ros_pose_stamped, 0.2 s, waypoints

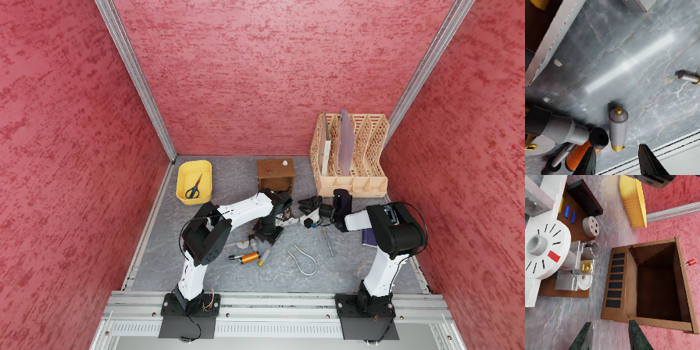R 378 -114 74, 43 83 -34, 36 19 91, 31. L 209 36 66, -23 -2 -97, -51 -85 14, 38. Camera -119 63 891, 63 -1 -77, 0 -100 1
right_pose: {position: {x: 0.3781, y: -0.1143, z: 0.0736}, orientation: {x: 0.286, y: 0.767, z: 0.569, w: 0.071}}
right_gripper: {position: 0.0305}
left_pose: {position: {x: 0.2091, y: 0.0362, z: 0.0663}, orientation: {x: 0.956, y: -0.270, z: -0.108, w: 0.041}}
left_gripper: {position: 0.0384}

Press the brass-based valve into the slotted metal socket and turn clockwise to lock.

right_pose: {position: {x: 0.3764, y: -0.1092, z: 0.0716}, orientation: {x: 0.277, y: 0.771, z: 0.570, w: 0.056}}
right_gripper: {position: 0.0299}
left_pose: {position: {x: 0.1985, y: 0.0419, z: 0.0711}, orientation: {x: 0.957, y: -0.255, z: -0.137, w: 0.033}}
left_gripper: {position: 0.0379}
